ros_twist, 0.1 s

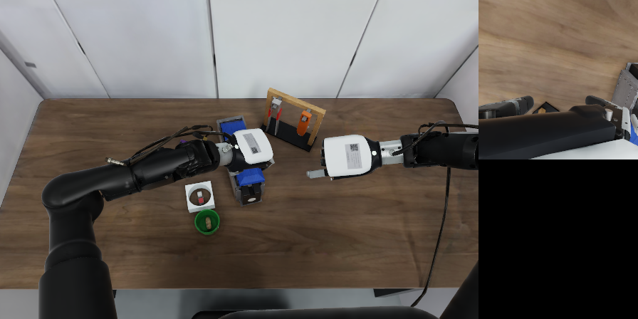R 402 -190 141, 17 4 -98, -22 97 0, 65, tips -50 116 172, -46 197 168, -39 123 101, -55 122 97, -76 121 92. L 427 0 104, 1 10 -99, 22 -97 -10, 65, tips 32 113 180, 30 197 176, 27 120 107, 46 120 106, 66 124 106. Camera 71 40 828, 47 -2 -88, -4 -100 0

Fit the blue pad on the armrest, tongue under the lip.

right_twist: {linear: {x: 0.000, y: 0.000, z: 0.000}, angular: {x: 0.00, y: 0.00, z: 0.00}}
right_gripper: {position: 0.073}
right_thumb: {thumb_x: 0.000, thumb_y: 0.000, thumb_z: 0.000}
right_index: {index_x: 0.000, index_y: 0.000, index_z: 0.000}
right_middle: {middle_x: 0.000, middle_y: 0.000, middle_z: 0.000}
right_ring: {ring_x: 0.000, ring_y: 0.000, ring_z: 0.000}
right_little: {little_x: 0.000, little_y: 0.000, little_z: 0.000}
left_twist: {linear: {x: 0.003, y: 0.009, z: -0.029}, angular: {x: -0.22, y: -0.03, z: 0.00}}
left_gripper: {position: 0.019}
left_thumb: {thumb_x: 0.000, thumb_y: 0.000, thumb_z: 0.000}
left_index: {index_x: 0.000, index_y: 0.000, index_z: 0.000}
left_middle: {middle_x: 0.000, middle_y: 0.000, middle_z: 0.000}
left_ring: {ring_x: 0.000, ring_y: 0.000, ring_z: 0.000}
left_little: {little_x: 0.000, little_y: 0.000, little_z: 0.000}
